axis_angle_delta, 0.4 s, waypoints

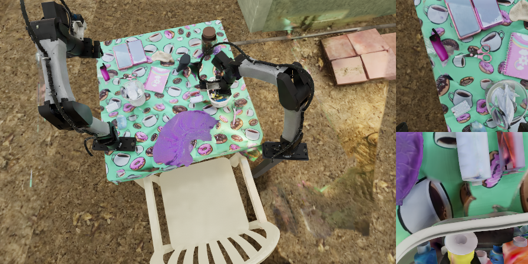R 251 -71 60, -6 32 -95, 99 15 -1, 16. L 276 446 301, 45 -1 -89, 2 -100 2, 93. Camera -308 -5 997, 36 1 -93, 4 -100 0

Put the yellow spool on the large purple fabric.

right position: -2.4 -0.6 5.8; rotation: -0.97 0.03 0.25 4.1; gripper: 0.2
left position: 0.0 0.0 0.0
